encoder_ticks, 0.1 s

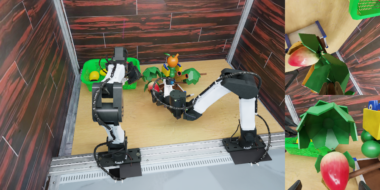R joints 70 110 49 55 51 17, 279 80 160, 94 33 -7, 31 -93 -21, 75. L joints -8 76 62 -32 31 -115, 343 172 217, 51 -59 -62, 85 25 46, 13. Camera -462 256 835, 72 -9 -68, -12 -99 0
2847,3296,2600,2677,2627,2239,75,1953,2908,2753,1680,2401,734,13

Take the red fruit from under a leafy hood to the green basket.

2818,3342,2651,2642,2622,2220,74,1953,2908,2753,1680,2401,734,12
